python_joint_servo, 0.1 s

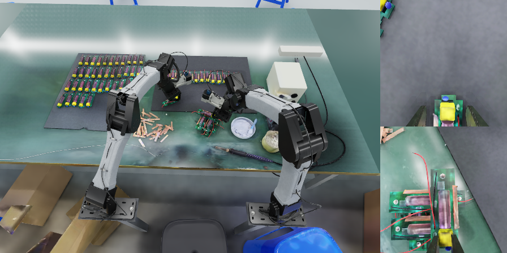R joints 22 111 79 -35 -20 -40, 391 -89 76, 21 46 -86, 91 -41 1, 14. L joints -18 149 136 -59 15 41, 528 92 29, 19 -33 -92, -87 -49 -1, 41. Camera -131 3 836, 52 2 -86, 3 -100 0
right.servo_j([0.387, 1.937, 1.376, -0.604, -0.355, -0.697])
right.gripper.move(0.014)
left.servo_j([-0.316, 2.609, 2.366, -1.031, 0.255, 0.710])
left.gripper.move(0.041)

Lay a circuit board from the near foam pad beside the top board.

right.gripper.move(0.030)
left.gripper.move(0.007)
